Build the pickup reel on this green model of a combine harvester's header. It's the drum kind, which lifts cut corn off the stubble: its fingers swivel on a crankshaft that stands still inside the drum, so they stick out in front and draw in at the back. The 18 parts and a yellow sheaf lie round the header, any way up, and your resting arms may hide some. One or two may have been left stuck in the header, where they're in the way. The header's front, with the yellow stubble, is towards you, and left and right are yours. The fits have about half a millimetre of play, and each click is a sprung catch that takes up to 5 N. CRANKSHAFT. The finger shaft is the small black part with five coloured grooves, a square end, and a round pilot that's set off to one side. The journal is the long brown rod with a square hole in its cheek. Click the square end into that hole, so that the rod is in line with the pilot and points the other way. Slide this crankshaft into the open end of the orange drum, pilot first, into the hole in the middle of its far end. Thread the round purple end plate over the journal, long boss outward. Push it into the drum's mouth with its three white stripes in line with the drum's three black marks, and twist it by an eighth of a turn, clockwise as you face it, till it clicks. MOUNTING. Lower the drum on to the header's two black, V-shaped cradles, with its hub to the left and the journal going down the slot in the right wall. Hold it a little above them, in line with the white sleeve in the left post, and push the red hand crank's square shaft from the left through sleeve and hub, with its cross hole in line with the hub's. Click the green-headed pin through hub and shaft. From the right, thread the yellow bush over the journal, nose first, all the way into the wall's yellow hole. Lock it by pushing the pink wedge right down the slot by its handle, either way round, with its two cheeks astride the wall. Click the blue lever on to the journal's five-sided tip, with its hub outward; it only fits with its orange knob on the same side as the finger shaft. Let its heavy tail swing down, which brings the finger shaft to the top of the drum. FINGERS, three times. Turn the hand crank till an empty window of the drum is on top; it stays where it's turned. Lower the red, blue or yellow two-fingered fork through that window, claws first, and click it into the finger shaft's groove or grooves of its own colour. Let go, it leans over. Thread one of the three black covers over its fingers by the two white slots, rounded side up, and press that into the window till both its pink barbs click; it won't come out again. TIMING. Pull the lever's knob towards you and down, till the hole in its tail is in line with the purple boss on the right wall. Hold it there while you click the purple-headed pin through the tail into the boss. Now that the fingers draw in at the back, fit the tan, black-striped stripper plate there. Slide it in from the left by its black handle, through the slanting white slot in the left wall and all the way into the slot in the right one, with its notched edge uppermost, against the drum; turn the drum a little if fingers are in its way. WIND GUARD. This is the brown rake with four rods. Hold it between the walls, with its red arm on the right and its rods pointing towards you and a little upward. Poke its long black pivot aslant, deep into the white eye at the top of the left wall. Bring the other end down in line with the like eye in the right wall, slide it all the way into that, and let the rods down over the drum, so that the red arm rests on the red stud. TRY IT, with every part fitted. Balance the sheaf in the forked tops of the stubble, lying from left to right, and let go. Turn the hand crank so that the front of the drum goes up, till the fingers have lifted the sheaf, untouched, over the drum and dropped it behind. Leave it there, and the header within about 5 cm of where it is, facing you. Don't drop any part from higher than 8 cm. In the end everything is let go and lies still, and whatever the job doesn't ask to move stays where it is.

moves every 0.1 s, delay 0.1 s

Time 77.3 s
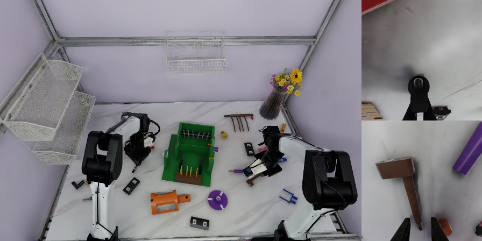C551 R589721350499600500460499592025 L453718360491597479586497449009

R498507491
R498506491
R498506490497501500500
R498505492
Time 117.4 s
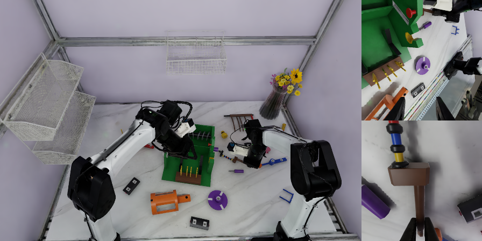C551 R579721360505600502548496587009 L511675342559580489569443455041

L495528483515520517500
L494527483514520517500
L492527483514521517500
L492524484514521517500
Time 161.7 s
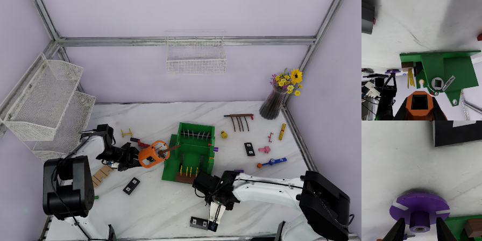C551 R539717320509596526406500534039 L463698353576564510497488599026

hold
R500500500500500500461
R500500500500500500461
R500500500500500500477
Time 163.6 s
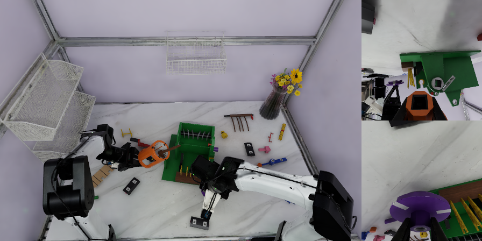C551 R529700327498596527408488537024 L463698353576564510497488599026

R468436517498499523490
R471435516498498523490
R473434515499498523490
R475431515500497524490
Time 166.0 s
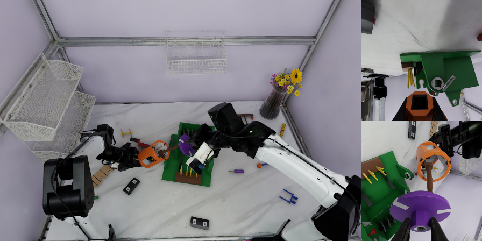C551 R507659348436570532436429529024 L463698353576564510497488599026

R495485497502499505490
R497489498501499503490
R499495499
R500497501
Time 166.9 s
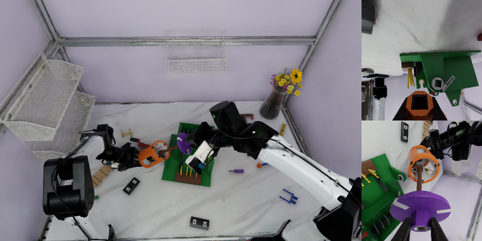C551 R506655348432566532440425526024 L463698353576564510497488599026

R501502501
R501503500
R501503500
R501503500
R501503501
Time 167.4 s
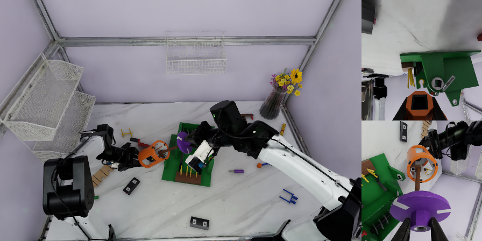C551 R505654348431565532440424526024 L463698353576564510497488599026

R501502501
R500502501
hold
R500502501
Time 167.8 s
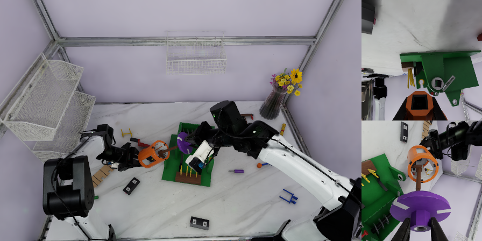C551 R506654348432566532440425526024 L463698353576564510497488599026

R499503501501501500490
R499505501
R498506501501502499490
R497508501
R497509500
R497509501
R497510501
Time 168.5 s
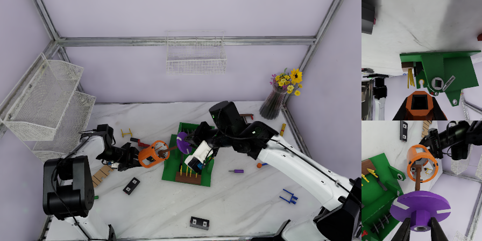C551 R505654348432566533440425526024 L463698353576564510497488599026

R497510501
R495511501
R495512501
R494513501
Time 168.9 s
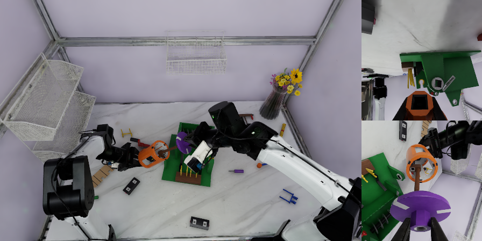C551 R504654348432565534440424526024 L463698353576564510497488599026

R494514501
R494514502
R494514502
R495512502
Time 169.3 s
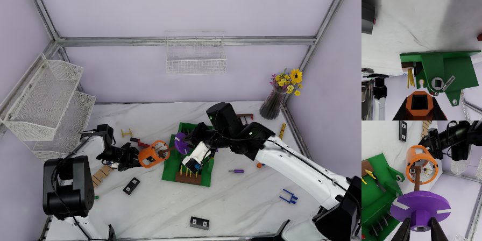C551 R503655348432566533440424526024 L463698353576564510497488599026

R497511501
R498511500
R498511500
R498511500
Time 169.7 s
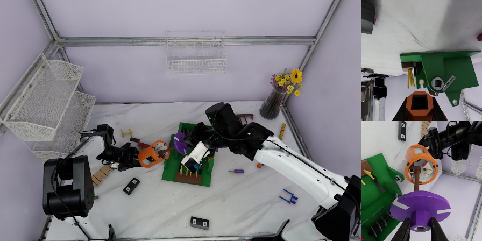C551 R503656348432565534440424526024 L463698353576565510497488599026

R499510499
R499508498 L501498500
R499506498 L502497500
R500505498 L503497500
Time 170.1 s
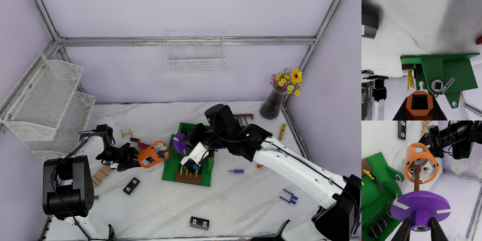C551 R502657349432565535440424526024 L462699353575566510497488599026

R500504498 L503497500
R500504498 L503497500
R500504498 L503497500
R500504498 L503497500
R500504498 L503497500
R500504498 L503497500
R500504498 L502497500
R500504498 L502497500
R500504498 L502497500
R500504498 L502497500
R502502498 L502497500
R503501498 L502497500
R505500498 L502497500
R506499497 L502497500
R506499497 L502497500
R505498498 L502497500
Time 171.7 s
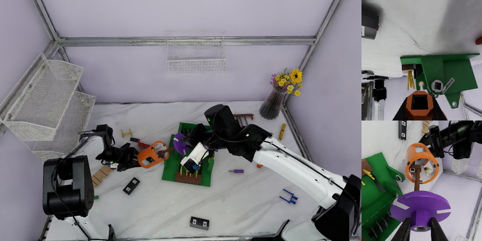C551 R503657349433565535440424526024 L462699353575566510497488599026

R505498498 L502497500
R505498498 L502497500
R505498498 L502497500
R505498498 L502497500
R505498498 L502497500
R505498498 L502498500
R507496498 L502498500
R510494498 L502498500
R509494498 L502498500
R507494498
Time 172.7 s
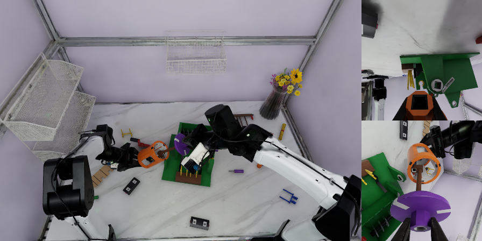C551 R503658348433566534440425527024 L463698353576564510497488599026

R505494500 L495503501500499503490
R505495502 L491505502500498505490
R506495503 L491505502500498505490
R506495503 L492505502500498505490
R506495503 L492505502500498505490
R506495503 L492505502500498505490
R506495503 L492505502500498505490
R506495503 L493505501500499505490
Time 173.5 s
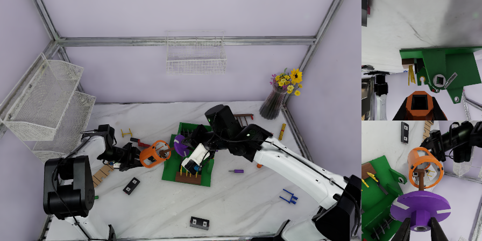C551 R503658347432566532439425527024 L464697353578562509498488599026

R505495502 L495504501500499504490
R504494501 L497503501
R503494502 L498502501
R502493502503501501490
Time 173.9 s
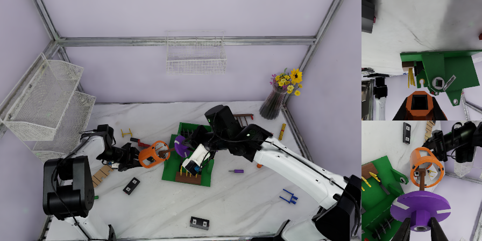C551 R504659347433567531438426527024 L463698353576564510498488599026

R502493502503501502490
R501492502502501502490
R500493501
R498494502
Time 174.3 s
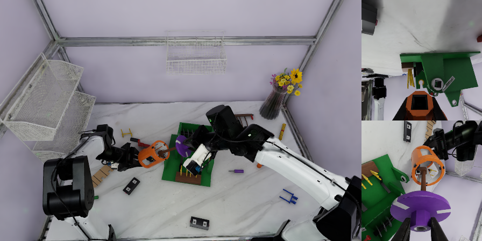C551 R505658347434568532438426527024 L462698353576565510496488599026

R498494502
R498494502
R498494502
R498494502
R498495502
R498496502
R498496501
R499497501
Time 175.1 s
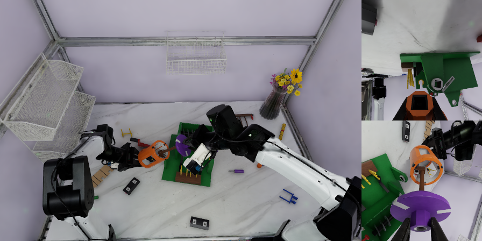C551 R504658347433566533439425526024 L462698353576565510496488599026

R499498500
hold
hold
R499501501
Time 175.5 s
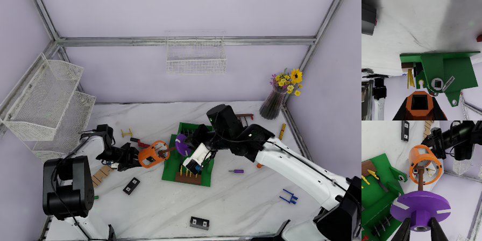C551 R504657347433566533439425526024 L462698353576565510497488599026

R499504502
R499504502
R498506502
R497508501
R496509500
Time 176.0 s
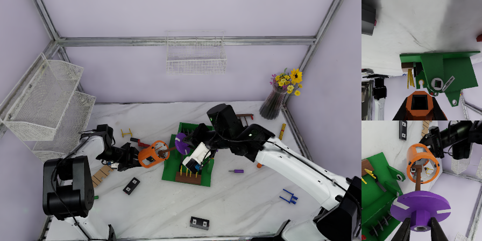C551 R504656348432565535441424526024 L462698353576565510497488599026

R496510500
R496510500
R497511500
R497511500498500498490
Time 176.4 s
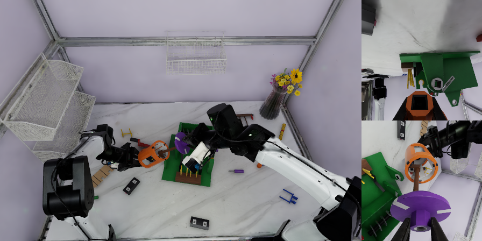C551 R503656349432564535441423526024 L462698353576565510497488599026

R498511500498500498490
R498511501498500498490
R498511501498500498490
R498511501498500498490
R499509500
R500508499
R500508498
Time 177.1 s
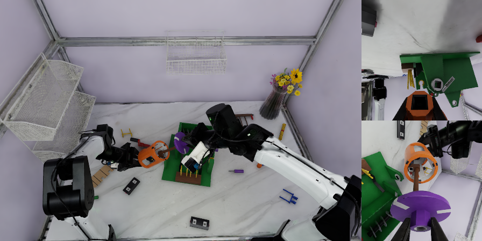C551 R503657349432564535441423526024 L462698353575565510497488599026

R500507498
R500506498 L502499499
R500505498 L502498499
R500504498 L502498499
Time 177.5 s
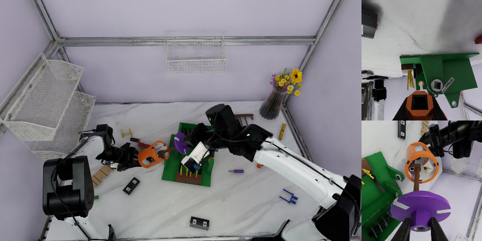C551 R503658349432565535441424526024 L462699353574566511497488599026

R500504498 L503498499
R500504498 L503498499
R500504498 L502498499
R500503498 L502498499
R500503498 L502498499
R500503498 L503498499
R500503498 L502498499
R500503498 L502498499
R506499497 L502498499
R511494496 L502498499
R511494496 L502498499
R510493496 L502498499
R506490499
R505490500
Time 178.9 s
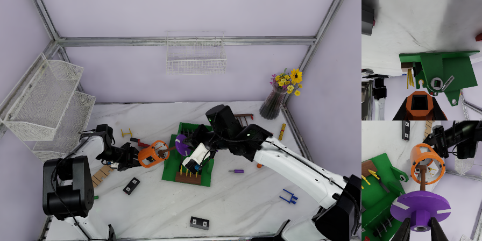C551 R504659348434567533439426528024 L462698353576564511497487599026

R504491500
R503492500
R502492500
R502493500
R502493500
R501493500
R501494500
R500494500
R500494500
R500494500
R500494500
R500495500
R500495500
R500495500
R500495500
R500495500
R500495500
R500495500
R500495500
R500495500
R500496500
R500496500
R500496500
R500497501
R500498501
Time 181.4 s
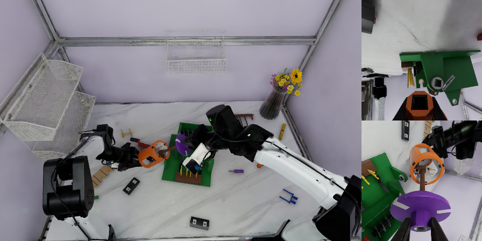C551 R504658348433566533440425527024 L463698353576564510497488599026

R500498501 L499502500
R500498501 L499502500
R500498501 L499502500
R500498501 L499502500
L499502500
R500498501 L499502500
R500498501 L499502500
hold
R496500501
R493501500499500500490
R491501501500500498490
R489501502500499497490
R488499504501499495490
R490501506501499492490
R492503506502499490490
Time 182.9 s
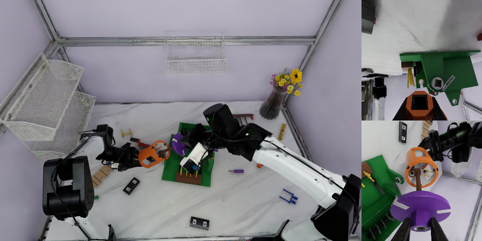C551 R501656348432566533439425524024 L463698353576564510497488599026

R493504505502498489490
R494505505501498489490
R495505504501498489490
R496506504501498489490
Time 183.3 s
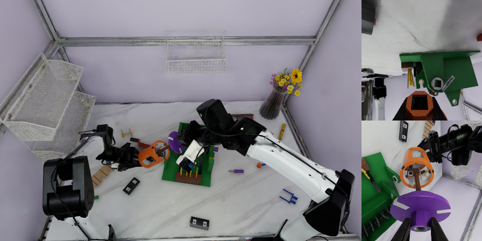C551 R498654348435569532433428519024 L462698353576564510497488599026

R496506503501498489490
R498508503501499491490
R499510503500500492490
R501512503499501494490
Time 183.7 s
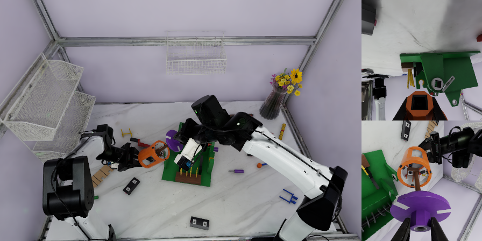C551 R497653348438572532429431516024 L462698353576565510497488599026

R500510503499501495490
R499509504499501496490
R499509504499501496490
R499508503500501496490
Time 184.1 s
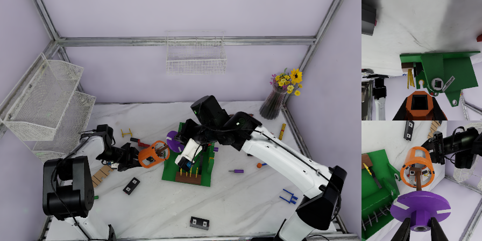C551 R497654349440573532428433517024 L462698353576565510497488599026

R500505502
hold
hold
hold
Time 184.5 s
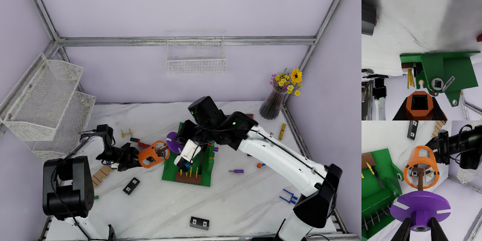C551 R497655349442575532426435517024 L462698353576565510497488599026

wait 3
R500501500499499502490
R501501500499497503490
R499504500499498504490
R496506499500498504490
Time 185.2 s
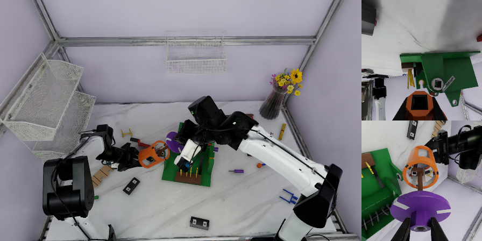C551 R497655349441574531426435516024 L462698353576565510497488599026

R495508499500499503490
R494504499502500503490
R493502500501500502490
R493504500500500500490
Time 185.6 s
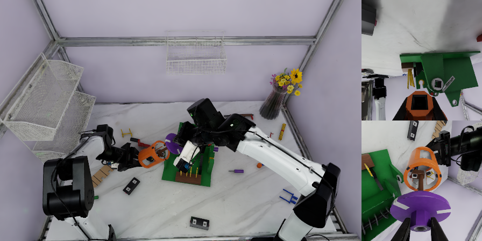C551 R496658349440574531426434516024 L462698353576565510497488599026

R492506500
R491507502498499500490
R491507503
R491505503498499503490
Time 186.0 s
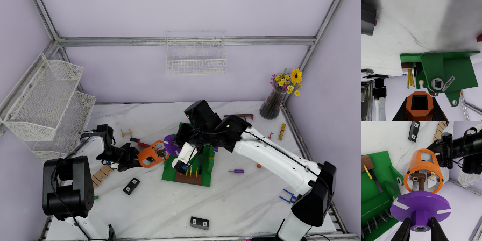C551 R494661350442576530425436516024 L462698353576565510497488599026

R493502501499499503490
R492502500499499505490
R491505500499499505490
R492507499499499505490
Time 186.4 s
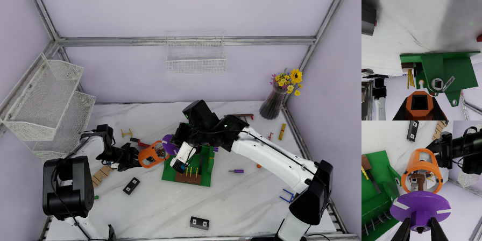C551 R493661350440574530426435515024 L462698353576565510497488599026

R494507498499500503490
R495505497500501502490
R496501497
R497502497499501501490
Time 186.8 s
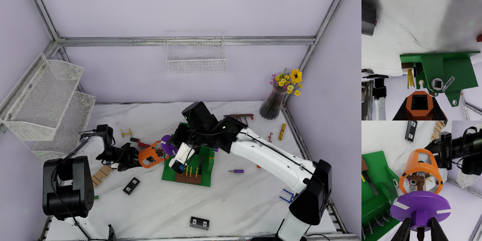C551 R491662350439573530427433514024 L462698353575565510497488599026

R499502498
R499501499
hold
hold
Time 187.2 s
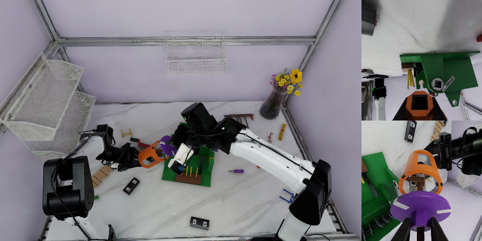C551 R491663350439573530427433516024 L462698353575565510497488599026

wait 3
R500500499
hold
R498502499501500501490
R496504500
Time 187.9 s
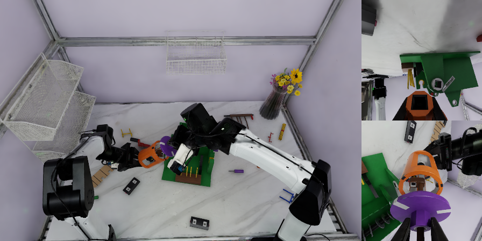C551 R491663350439573530427433516024 L462698353575565510497488599026

R495505500502501501490
R494503501503502501490
R493503502502501500490
R493503502501501499490
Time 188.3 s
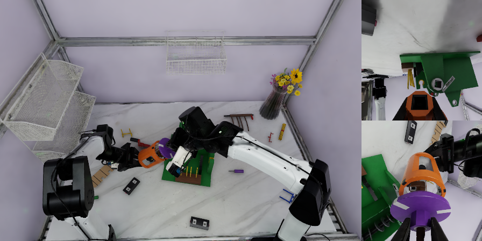C551 R489666349439573531427433515024 L462698353575565510497488599026

R493504504500500499490
R492506504499499498490
R492505505
R492505504499499500490
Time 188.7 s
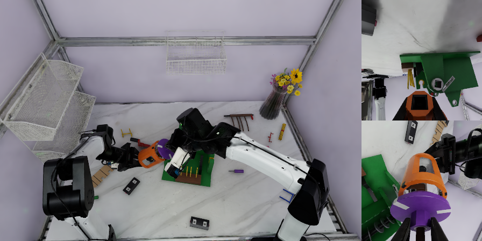C551 R488667350440574531427434516024 L462698353575565510497488599026

R493504502499498501490
R493502502
R494503501499499502490
R495503501
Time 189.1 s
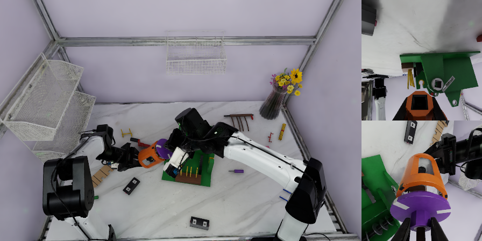C551 R487667350440573531427433515024 L462698353575565510497488599026

R495504501
R496505500500500500490
R496505500
R496505500
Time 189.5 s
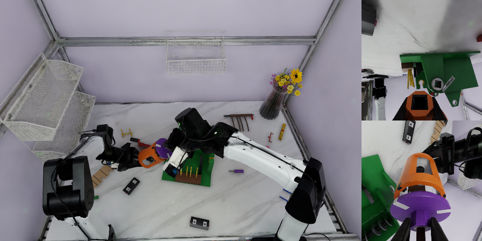C551 R487667350439573531428433515024 L462698353575565510497488599026

R498504501
R499503501
R499502500
hold
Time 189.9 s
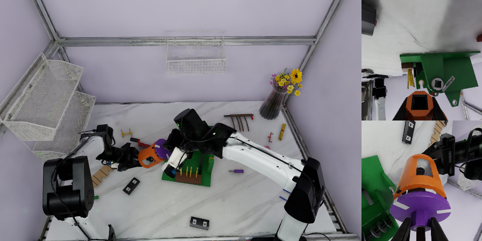C551 R486668350439573531428433515024 L462698353576565510497488599026

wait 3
R500503499
R499505497500500499490
R499505498
R499504500
R500502501
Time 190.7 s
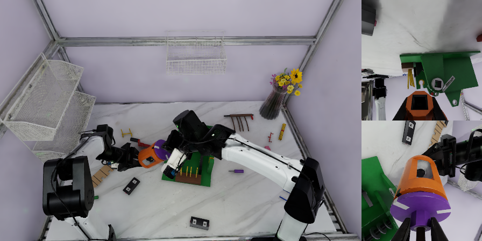C551 R485669350439573532428433515024 L462698353576565510497487599026

R501500501500501499490
hold
R502498500
R502498501
R502498501
R502498500
R502498500
R502498501
R502498501
R502498501
